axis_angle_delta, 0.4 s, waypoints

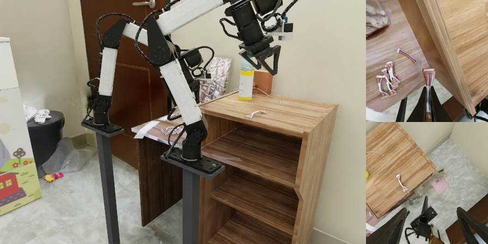R 135 -416 394, 37 -31 -88, -64 -77 0, 94. L 305 -43 188, 22 -39 -90, -43 -86 27, 7. Camera -644 -741 523, 73 59 -35, 63 -77 0

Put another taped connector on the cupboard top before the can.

right position: 0.0 0.0 0.0
left position: -1.3 -10.7 6.9; rotation: -0.66 0.14 0.74 15.3; gripper: 0.2
